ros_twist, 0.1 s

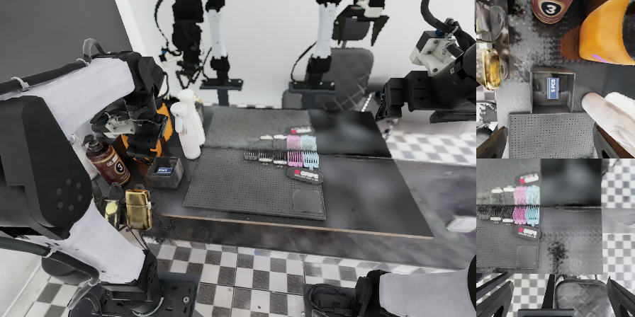R 275 -277 307, 47 -1 -88, -2 -100 0, 92. L 313 283 163, 16 24 -96, 99 2 17, 83. Camera -79 -4 559, 68 10 -73, 9 -99 -5

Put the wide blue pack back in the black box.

right_twist: {linear: {x: 0.000, y: 0.000, z: 0.000}, angular: {x: 0.00, y: 0.00, z: 0.00}}
right_gripper: {position: 0.092}
left_twist: {linear: {x: -0.002, y: -0.006, z: 0.017}, angular: {x: 0.00, y: 0.00, z: 0.00}}
left_gripper: {position: 0.092}
